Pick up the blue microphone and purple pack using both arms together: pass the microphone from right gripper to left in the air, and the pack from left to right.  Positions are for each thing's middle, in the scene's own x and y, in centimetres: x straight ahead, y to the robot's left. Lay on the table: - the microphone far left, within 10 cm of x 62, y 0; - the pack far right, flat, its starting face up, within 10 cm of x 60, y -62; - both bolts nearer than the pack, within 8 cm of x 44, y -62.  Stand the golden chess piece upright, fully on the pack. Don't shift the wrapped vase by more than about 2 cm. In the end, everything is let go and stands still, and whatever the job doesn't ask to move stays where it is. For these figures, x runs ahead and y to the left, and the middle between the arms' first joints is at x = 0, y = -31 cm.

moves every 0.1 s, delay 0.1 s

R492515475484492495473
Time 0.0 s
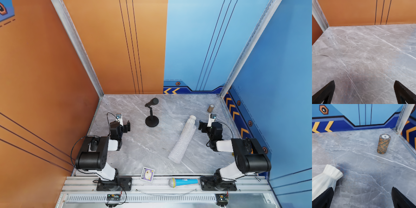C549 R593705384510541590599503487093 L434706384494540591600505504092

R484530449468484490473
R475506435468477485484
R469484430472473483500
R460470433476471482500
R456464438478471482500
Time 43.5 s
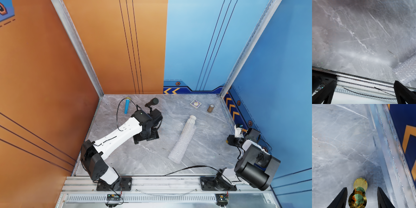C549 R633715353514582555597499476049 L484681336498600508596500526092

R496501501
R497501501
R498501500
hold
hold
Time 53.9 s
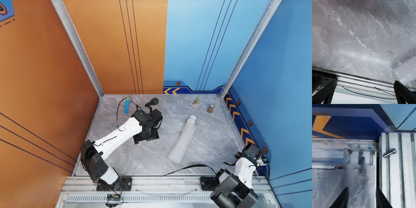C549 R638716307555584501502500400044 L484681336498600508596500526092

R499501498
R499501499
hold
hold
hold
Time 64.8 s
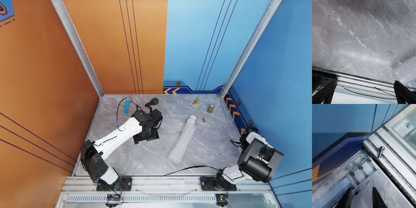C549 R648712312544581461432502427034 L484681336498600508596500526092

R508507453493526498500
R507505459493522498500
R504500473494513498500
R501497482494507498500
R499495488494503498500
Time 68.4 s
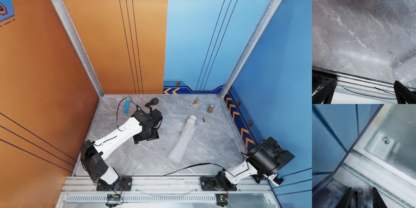C549 R655725290530578444414497450034 L484681336498600508596500526092

R505501502
R504501502
R504501502
R503501501
R503501501
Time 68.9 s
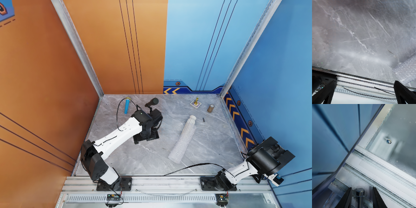C549 R656725291530578445413498450034 L484681336498600508596500526092

R502500500
hold
hold
hold
hold
R500499500500500500466
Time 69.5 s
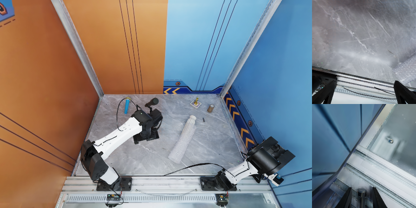C549 R656725291531578445413499450034 L484681336498600508596500526092

R500499500500500500466
R500499500500500500486
R500499500500500500489
R500499500500500500489
R500499500500500500489
R490484495497500504490
R479469491495499508490
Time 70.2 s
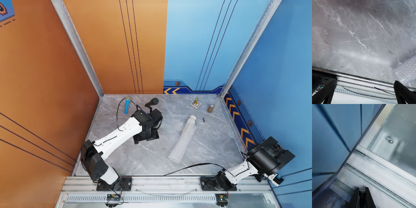C549 R656725291530577445413498450012 L484681336498600508596500526092

R480450508498491503490
R485437527502482497490
R481453546503470496490
R474474553501463499490
R468495554497459502490
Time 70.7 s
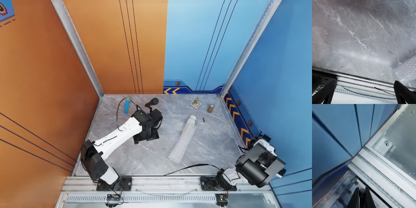C549 R651708300545577455426504433012 L484681336498600508596500526092

R466505554496457503490
R468505557497456502490
R471502562500456500490
R471501566502455500490
R469502568503454501490
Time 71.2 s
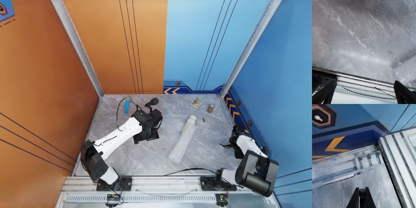C549 R638708322562576482476497403012 L484681336498600508596500526092

R467502569504453501490
R465502571504452502490
R463501572504451502490
R461500573504450502490
R459502572504449502490
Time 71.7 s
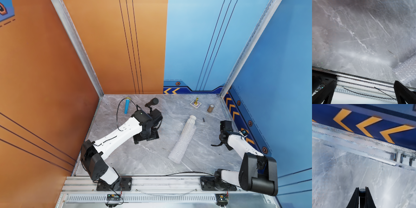C549 R626709345561577519533497406012 L484681336498600508596500526092

R457503572504448502490
R455502571504448502490
R454500572504447502490
R456495575507450502490
R459487579511453502490
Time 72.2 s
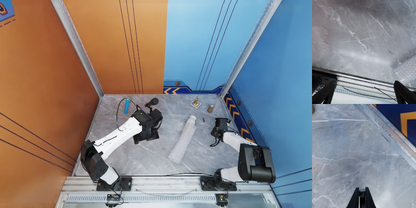C549 R613715365540581544579494439012 L484681336498600508596500526092

R463490575512461502490
R467497567511468502490
R472505551510477502490
R475509539509484503490
R479508529509489503490
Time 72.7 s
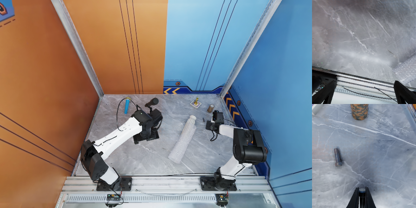C549 R605720384521581555595496470012 L484681336498600508596500526092

R481506526509492503490
R485503522508494503490
R487503517507494503490
R488500514506495503490
R488500511505495503490
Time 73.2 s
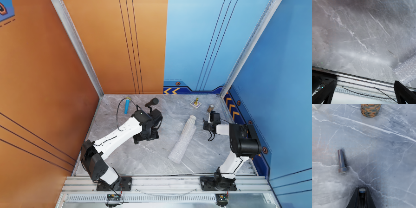C549 R603725388519579558596496474012 L484681336498600508596500526092

R488500509504495503490
R488500508503495503490
R488500507503495504490
R488500507503495504490
R489500505502496503490
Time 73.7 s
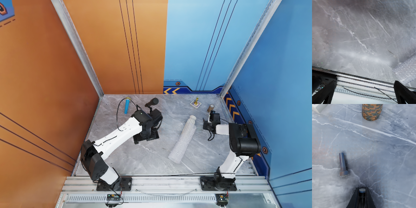C549 R603725389518578560597497474012 L484681336498600508596500526092

R491500504501496502490
R494500502501498502490
R498500501
hold
hold
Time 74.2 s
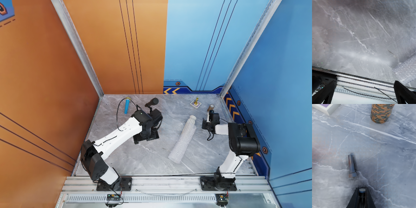C549 R600725391514577562598500478012 L484681336498600508596500526092

hold
R502500499
hold
R502500499
hold
R502500499
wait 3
R501502495497500500523
R500504491495500500523
R499497487493500500519
R499489484491500500500
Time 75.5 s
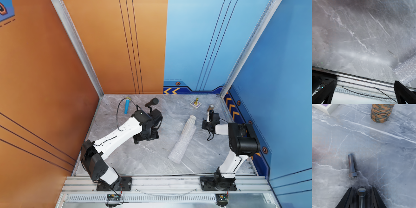C549 R600725390514578561598500478033 L484681336498600508596500526092

R499468480492500500500
R499447481496499500500
R500431480502499500500
R501428478505499500500
R501443478505500500500
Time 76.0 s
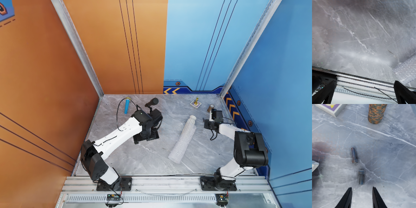C549 R600711383514580558598499478034 L484681336498600508596500526092

R501458482503500500500
R501476489
R501486495
R501488500
R501486503503499499500
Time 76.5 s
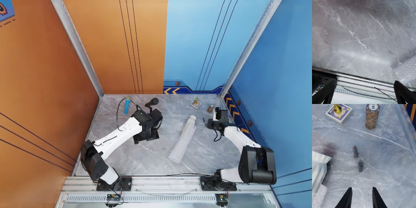C549 R600701377514580559597500477034 L484681336498600508596500526092

R501485505504499499500
R501484505504499499500
R501485505504499499500
R500489504503499500500
R500495502
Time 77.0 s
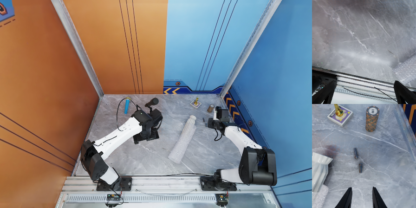C549 R600698378514578561598500478034 L484681336498600508596500526092

hold
hold
hold
hold
hold
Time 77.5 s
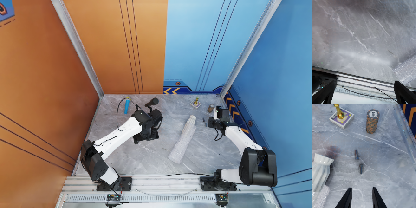C549 R600698378513578561598500479034 L484681336498600508596500526092

hold
hold
hold
hold
hold
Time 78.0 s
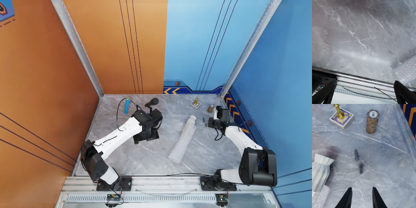C549 R600697378513578561598500479034 L484681336498600508596500526092

hold
hold
hold
hold
hold
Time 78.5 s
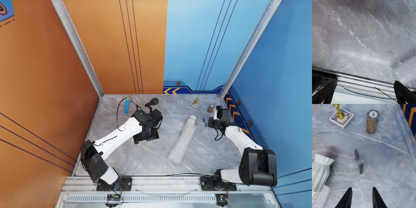C549 R600697378513578561598500479034 L484681336498600508596500526092

done
